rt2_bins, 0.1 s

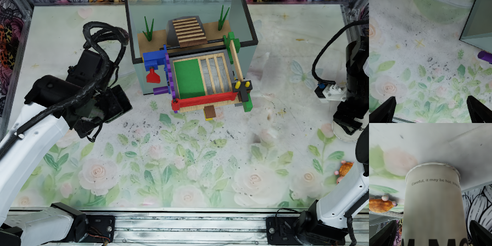R 296 -467 74, -31 -38 -87, 77 -64 1, 94. L 270 209 164, 27 -2 -96, 49 -86 15, 93. Camera -1 3 844, 34 2 -94, 1 -100 -2

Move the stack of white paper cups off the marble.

0 128 128 128 128 128 128 0 127 130 127 128 134 128 1
